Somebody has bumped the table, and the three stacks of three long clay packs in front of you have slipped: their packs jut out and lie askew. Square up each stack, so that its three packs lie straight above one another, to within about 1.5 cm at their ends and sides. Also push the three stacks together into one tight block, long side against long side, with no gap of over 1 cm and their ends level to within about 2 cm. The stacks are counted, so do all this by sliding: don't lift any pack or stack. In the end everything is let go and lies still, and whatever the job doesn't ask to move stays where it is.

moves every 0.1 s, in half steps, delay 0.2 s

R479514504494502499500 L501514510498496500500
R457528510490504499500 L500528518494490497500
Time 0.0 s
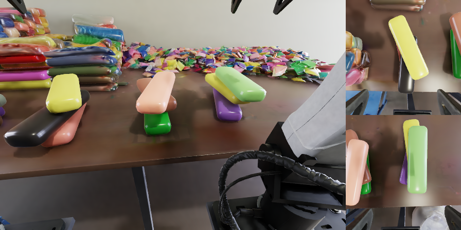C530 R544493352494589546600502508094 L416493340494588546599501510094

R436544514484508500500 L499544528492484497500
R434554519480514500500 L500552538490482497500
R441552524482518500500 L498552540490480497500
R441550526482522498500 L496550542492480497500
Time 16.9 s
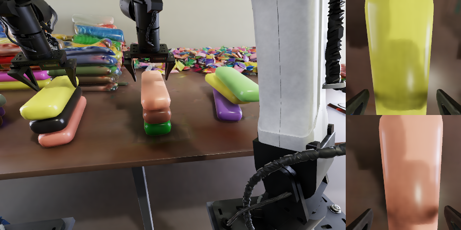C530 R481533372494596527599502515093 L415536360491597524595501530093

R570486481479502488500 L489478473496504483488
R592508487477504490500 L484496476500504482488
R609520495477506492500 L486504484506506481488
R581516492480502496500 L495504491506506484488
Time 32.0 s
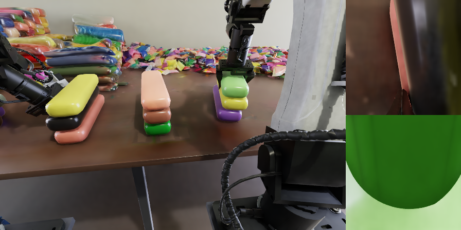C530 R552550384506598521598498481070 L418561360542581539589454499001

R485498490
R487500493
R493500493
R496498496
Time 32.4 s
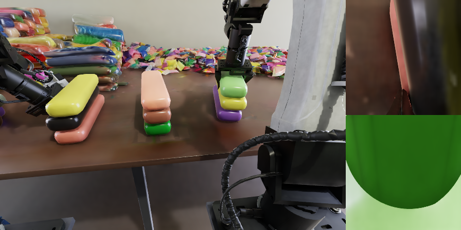C530 R550550384506598521598498481070 L418561360542581539589454499001

hold
hold
R504496502
R504496504
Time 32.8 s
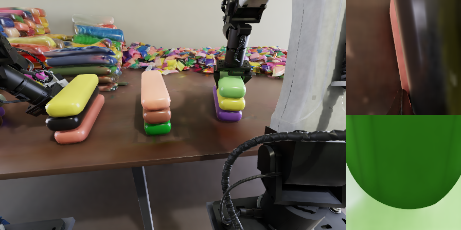C530 R549550383505598519598499480070 L418561360542581539589454499001

R504496504
R504496504
R504496504
R504496502
R504496502
R504496502502500500525
R504496502502500500525
R504498502502500500515
hold
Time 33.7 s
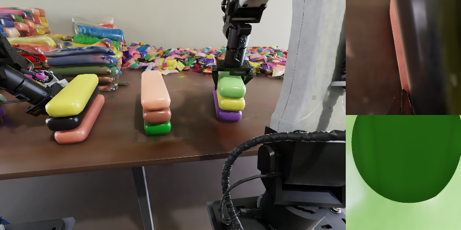C530 R549549383505598520598499480086 L418561360542582539589454499001

R502506500
R502506500
R500492502 L486498495
R500480502498498500500 L473496489
R500450502 L467496489490492497500
R500424504 L467498485481482492500
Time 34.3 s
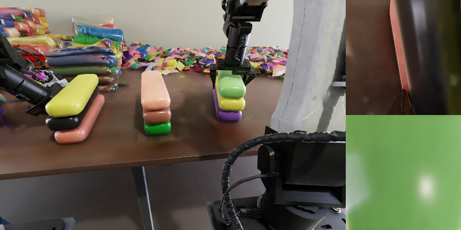C530 R549549383505598521598499481093 L418561360542581540589455499001

R500438498 L484504484479484490500
R499436488 L494516479469480489500
R498434480492500501500 L496524476459476488500
R498436484492500499500 L498526478459476488500
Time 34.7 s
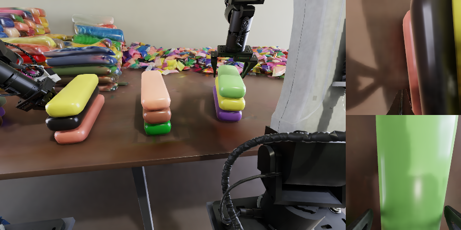C530 R549538386505597524598500482093 L413557361540582541589455503001

R505440486494506501500 L502530478449442473500
R510454481492512503500 L507534475436408457500
R537478474491526507500 L506534477427382448500
R557498474491538509500 L506532481427378448500
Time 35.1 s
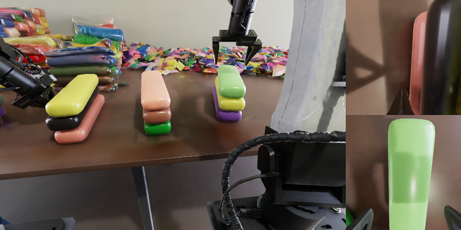C530 R549526386505597525598500482093 L411556361539585536584452524001

R559510476491538509500 L506530483438398457500
R536510484496574520500 L506530484436392455500
R509508491499608528500 L503530486431380451500
R498508496503640534500 L505532486429398463540
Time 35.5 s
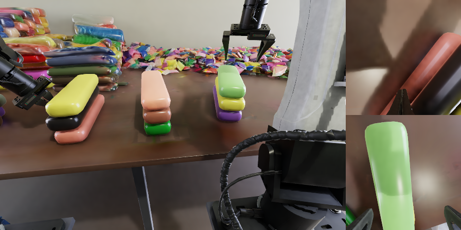C530 R557524383506597523594502467093 L411556360539586534548450572001

R496508496502656538500 L506532484432424475540
R498506496504664541500 L510536485433446487540
R500508496504670541500 L516538478435458491540
R511514493501632532500 L517540470440468494540
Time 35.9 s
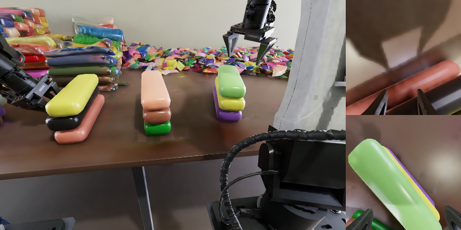C530 R558524383505597522558516420093 L410556362538588529504467594046

R519520492500592522500 L514540465450476495523
R525526491499556514500 L510538463458482496508
R527530489497538510500 L511534467464486496500
R525526492497528506500 L511534471468488497500
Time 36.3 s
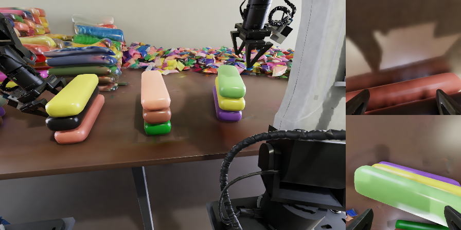C530 R559525382504598522502522402093 L411558363536591518492484598092

R522520498500522504500 L513532473470490497500
R520518500500518502500 L511534473472492497500
R520522498500518502500 L511534475472492497500
R521524496500516502500 L511534475474492497500
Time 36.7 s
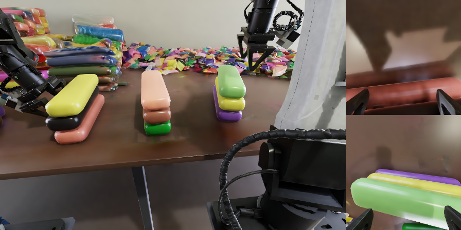C530 R562527381503598520490520403093 L411558362535593514488490599093

R516520498500514502500 L511532475476494498500
R512514499500510502500 L511532475476494496500
R508510501500508500500 L511532475478494496500
R506510501500508500500 L510526479482496496500
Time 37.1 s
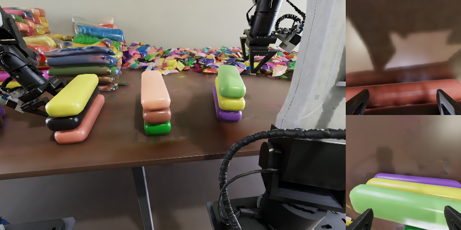C530 R564529380503598520486520403093 L411558362535593512486493599093

R506510501500508500500 L508514485488498499500
R506510501500508500500 L505506488494500499500
R506510499500506500500 L503504492
R506508499 L500504496
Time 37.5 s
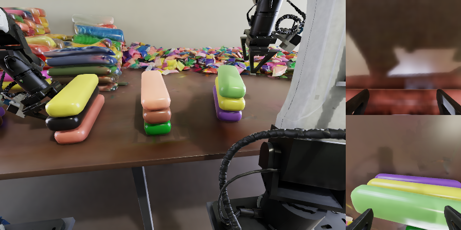C530 R564529380503598520485520403093 L412561359536593506484500599093

R506504499 L500504496
L500504496
L500504496
L500502498
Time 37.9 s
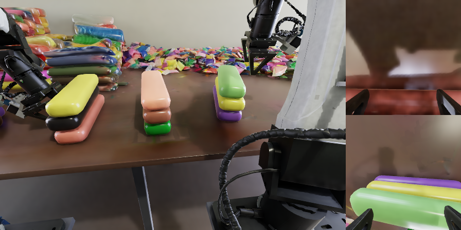C530 R565530380503598520483520404094 L412562359536593505484501599093

L500502498
L500502498
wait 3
R504528498495498508500
R506558497492496517500
R506566497492496521500
R498586502489492527500
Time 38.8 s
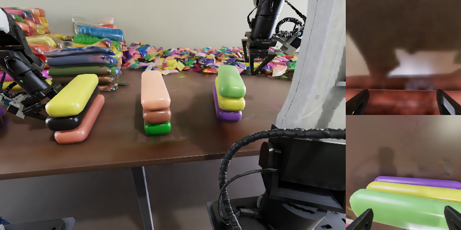C530 R565531380503598520482520404094 L412562359536593505484501599093

R489600509489490533500
R483616510484488537500
R479622508484488541500
R477618508483488545500
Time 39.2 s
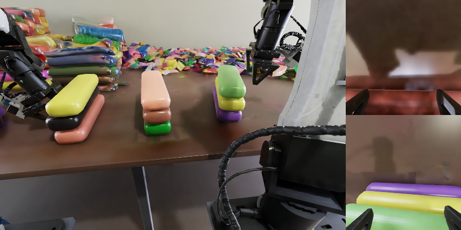C530 R568540378493598516479514403094 L412562359536593504484501599093

R475596506488490539500
R471580505488492537500
R469564507492492535500
R467552509495492528500 L502504500
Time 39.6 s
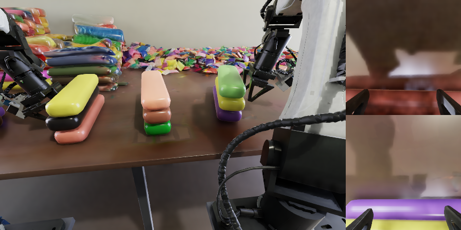C530 R567555379477597509479504402094 L412562359536593504484501599093

R469542509496494522500 L504508500
R467528511499494514500 L512510503
R461524510497496512500 L521508508
R451526509497496512500 L533504515
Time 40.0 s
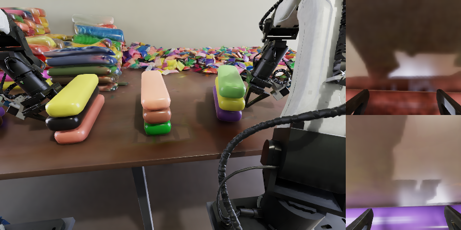C530 R565560379469595507480500402094 L413563358537593503484503599093

R441528506495494512500 L540502522
R427526509493480511500 L538498526506502503500
R422520512493466511500 L542494526506510501500
R418518514493454509500 L548494523506510501500
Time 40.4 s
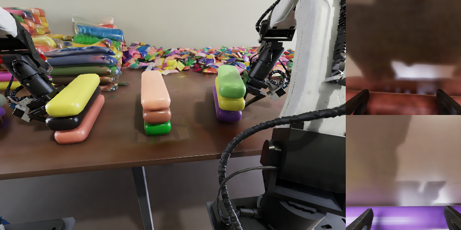C530 R562561381469595508481502402094 L417564358537593501486505599093

R412520511491446511500 L554494524506508499500
R405522500487440511500 L558494522506506499500
R403522488485440511500 L560494518504502496500
R402524476481438510500 L561494516504500496500
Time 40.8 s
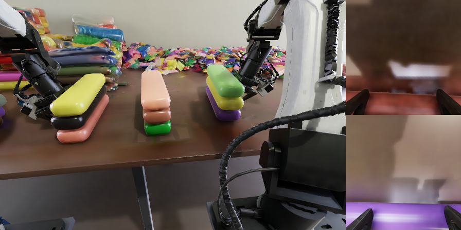C530 R555561386469595506498505400094 L420564359534594500490504599093

R403526466479438510500 L563494514505498494500
R421528462477452512500 L553494511505498494500
R426528454475458511500 L553494509505498492500
R433530451473464511500 L552494507503498492500
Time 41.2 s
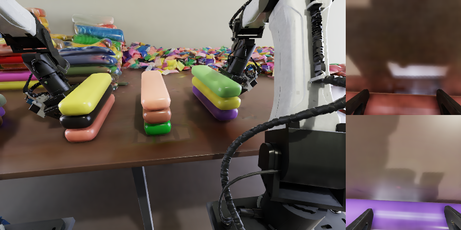C530 R546560389470595500523507403094 L425564361533594500492503600093

R433530451473466509500 L554494507503498492500
R439530452473470509500 L552494507503500492500
R441530450473476509500 L550494507503500492500
R443530448473482509500 L548494505503500492500
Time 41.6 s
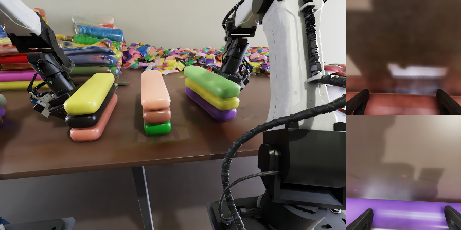C530 R541560388471596497535508407094 L428564361533595500491503600093

R443530446473486509500 L548494505503500492500
R441530444473488509500 L548494505503500492500
R440530442473488511500 L548494505503500492500
R437526445475490509500 L548494503503500492500
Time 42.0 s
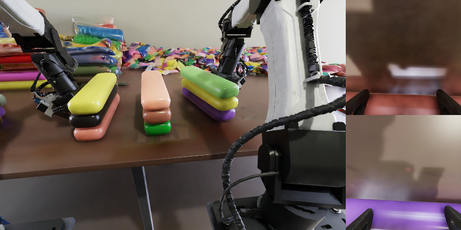C530 R539560388471596495539507408094 L430564362532595500491503600093

R443518452477490510500 L542494502503500490500
R450512459479492510500 L540494502503500490500
R457508463481494510500 L538494502503500490500
R459508464481494510500 L538494502503500490500
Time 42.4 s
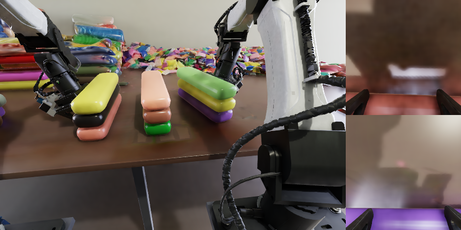C530 R536563385472596491541503409094 L431565362532595501491503600093

R459508464481494510500 L538492502503500490500
R459508464481494510500 L538492502503500490500
R461508466481494510500 L538494502503500490500
R469508467483496510500 L538494502503500490500
R483508474485500509500 L536492502503500490500
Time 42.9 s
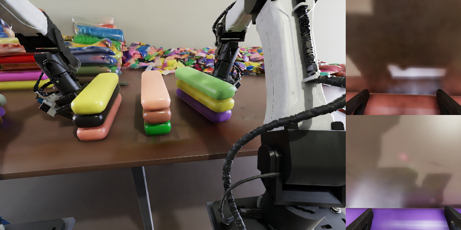C530 R534563384472595489543503410094 L431565362532595501490502600093

R496510481489502505500 L538492502503500490500
R503512486492502503500 L538492502503500490500
R505512490494500501500 L538494502503500490500
R507510493 L536492502503500490500
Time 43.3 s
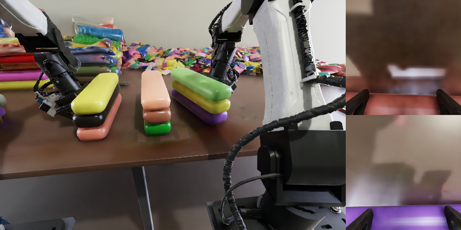C530 R530562382468593485544501410094 L431565362532595501490502600093

R508506497 L536492502503500490500
R508502501 L538492502503500490500
R508500503 L538492502503500490500
R508500503 L538492502503500490500
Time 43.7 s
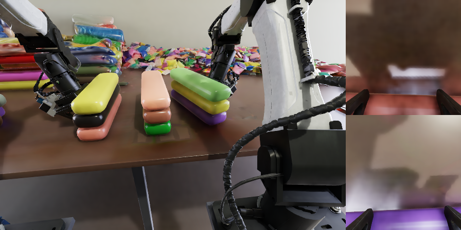C530 R530564380467593482544498410094 L431565362532595501490502600093

R506500503 L538492502503500490500
R506500503 L536492502503500490500
R504500502 L536492502503500490500
R504500502 L538492502503500490500
R504500502 L538492502503500490500
R504500502 L536492502503500490500
R504500502 L536492502501500490500
R504500502 L538492502503500490500
R502500502 L538492502503500490500
R502500502 L538492502503500490500
L536492502503500490500
R489498493502504498500 L540488504501502490500
R474498483502508498500 L543482508501502490500
R466496482502516498500 L557482510501508490500
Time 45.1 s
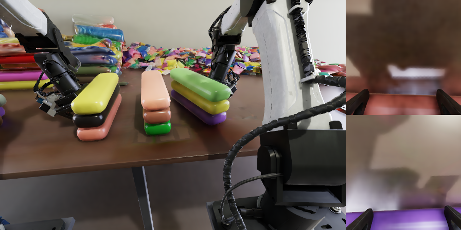C530 R530564380467592481544498410094 L431565362532595501490502600093

R458494480502524496500 L573482514501514490500
R452492481500530496500 L581484514503514490500
R445492484502532498500 L581484512503510490500
R443494490502534498500 L577484512503504490500
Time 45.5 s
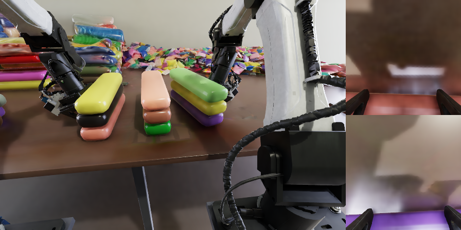C530 R529565376466593484538498407094 L436564362532595499494502600093

R442494494504534500500 L575484514503500490500
R440494498504528500500 L577484514503494490500
R441494504506522501500 L577484514505488488500
R449494509506516503500 L565486515505490488500
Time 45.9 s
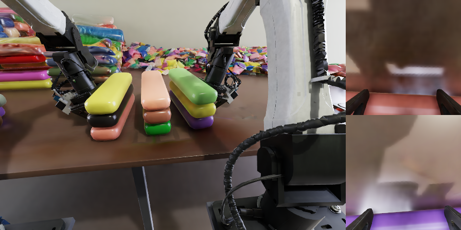C530 R524564372466593487524496403094 L443564362531595497498504600093

R451494511508510503500 L561486514507488489500
R455494511508508503500 L559486512507488489500
R455494511508506503500 L559486512507486489500
R455494511508504503500 L559486510507488489500
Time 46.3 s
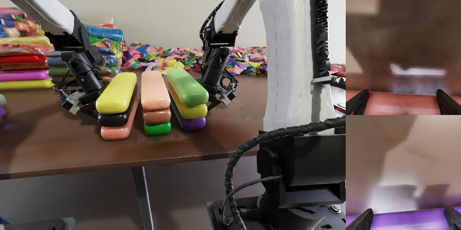C530 R520564371466593489517494402094 L448564362531595497494505600093

R459494512510502503500 L551486509507492489500
R461496510510502503500 L551486509507492489500
R459496510510502503500 L551486509507492489500
R457494510510502503500 L555486510507492489500
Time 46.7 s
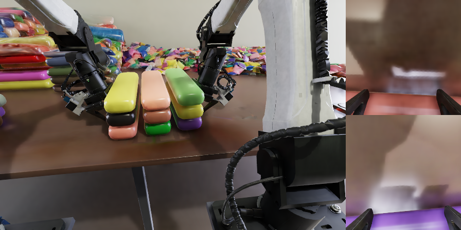C530 R518564370466593489516494401094 L451564363531595499489504599093

R459494510508502505500 L551486509507494489500
R463494510508500505500 L545486509507496489500
R467494511508500505500 L539486510507498489500
R469494511508500505500 L537486510507498489500
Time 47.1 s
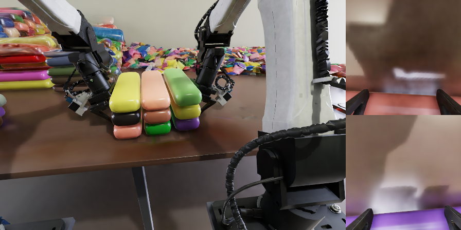C530 R516564370466594490515494401094 L454564363531595500485504599093

R469494511508500505500 L537486510509500489500
R469494511508500505500 L537486508507500489500
R471494511508500505500 L537486508507500489500
R477494512508500505500 L537486508507500489500
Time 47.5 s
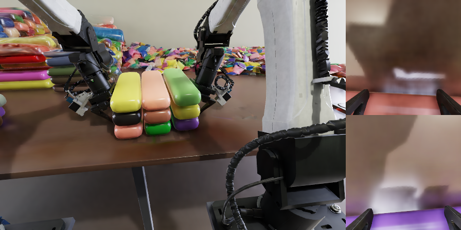C530 R516564370466594490515494401094 L454564363531595501485504599093

R481494512508500503500 L537486510507500489500
R487494511508500503500 L533486509507500491500
R489494511508500503500 L529486509507500491500
R491494509506498503500 L527486509507500491500
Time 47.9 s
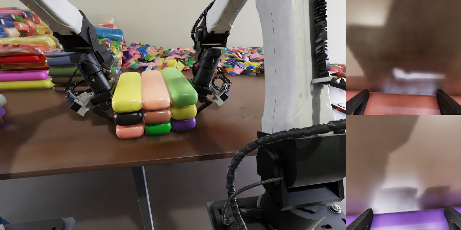C530 R513564370466593490515495401094 L455564363531595501484504599093

R493494509506498503500 L527486509507500491500
R493494509506498503500 L525486509507500491500
R493494509506498503500 L523486508507502491500
R493494509506498503500 L521486508505502492500
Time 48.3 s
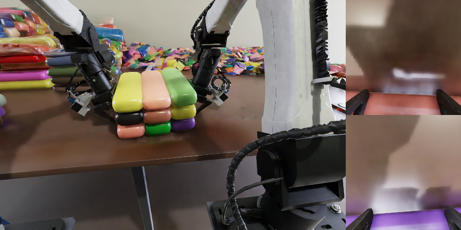C530 R513564370466594491514496401094 L456564363531595502484504599093

R493494509506498503500 L519486506505502492500
R493494509506498503500 L519486506505502492500
R493494509506498503500 L519486508505502492500
R493494509 L519486506505502492500
R493494509 L519486506505502492500
R493494507 L519486506505502492500
R493494507 L519486506505502492500
R493494507 L519486506505502492500
R493494505 L519486506505502492500
R493494507 L519486506505502492500
R493494505 L517486506505502492500
R493494505 L517486506505502492500
R517494510 L496486502505502492500
R541494514 L472486497505502492500
R559482516 L454474495505502492500
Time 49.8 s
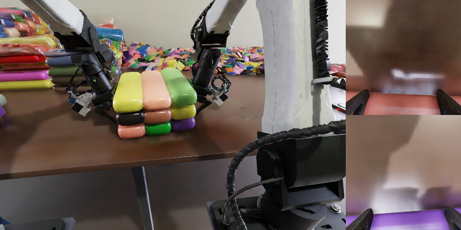C530 R513564370466594491514496401094 L456564363532595502484503599093

R576468522 L436460493503502494500
R582436520503502492500 L428426495503502506500
R583406517502502484500 L426394494502502516500
R572378503501502474500 L438362500503504526500
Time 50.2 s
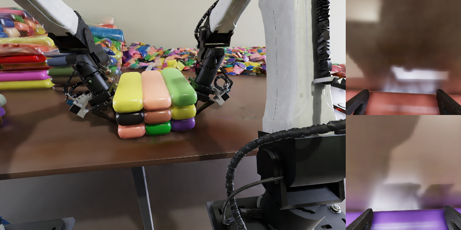C530 R516563372463593493516499401094 L454563362537593502484504599093

R567362491498502464500 L440346498500504536500
R566352483499502456500 L439350486496502544500
R565350476499504450500 L440360474489500551500
R558396466492506457500 L449406465486500543500
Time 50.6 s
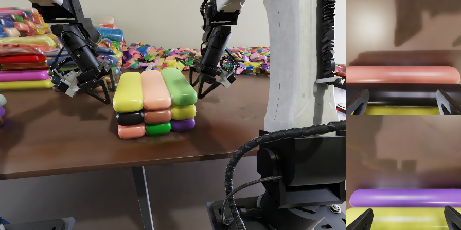C530 R520547378467595498517503401094 L450545365532594505485500599093

R556440462489508467500 L450446463487496533500
R560472462487510474500 L448484462485494525500
R557480474490510479500 L448490475490494521500
R554480481494510481500 L453490485494494517500
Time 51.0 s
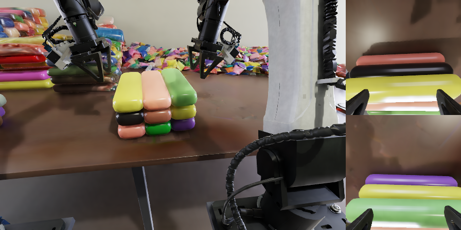C530 R521534377479598499519503402094 L449531364521598503487500599093

R552480485496510483500 L455488489496494516500
R543480488497508486500 L462488494499496514500
R537482494499506490500 L470488499501496510500
R524486496501504494500 L478490502503498508500
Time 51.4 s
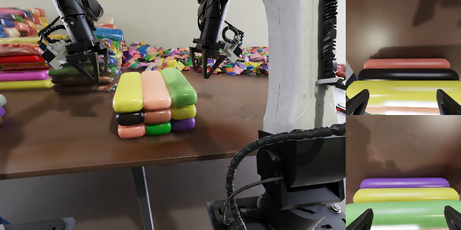C530 R523533375483599496518499402094 L447532361517599499487503599093

R512492497 L490494503
R502496498 L496494502
L500494502
R498502502 L502494502
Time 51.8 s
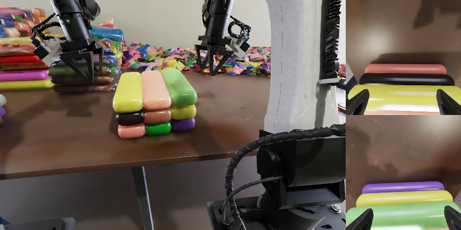C530 R527531374487599496515498401094 L444531361512599499485503599093

R498502502 L502496502
R498502502 L502496502
R498502502 L502496502
R498502502
R498502502
R498502502
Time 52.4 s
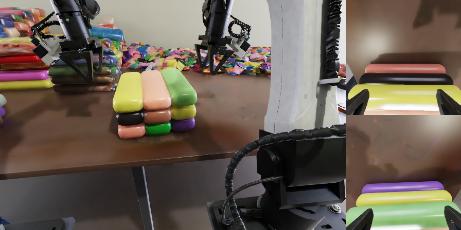C530 R527531374487599496515498401094 L444530361512599500485502599093

R498502502
hold
R498502502
R498502502
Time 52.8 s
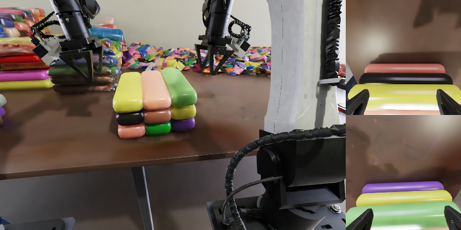C530 R527531374487599496515498401094 L444530361512599500485502599093

R498502502
hold
hold
hold
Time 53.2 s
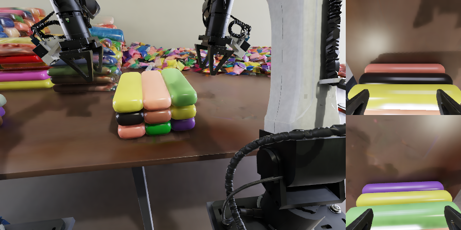C530 R527531374487599496515498401094 L444530362512599500485502599093

hold
hold
hold
hold
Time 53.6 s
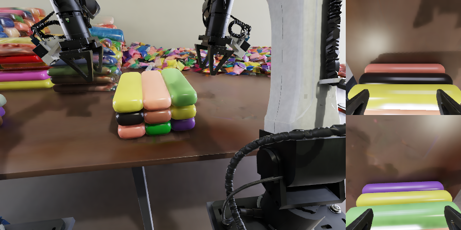C530 R527531374487599496515498401094 L444530362512599500485502599093

done
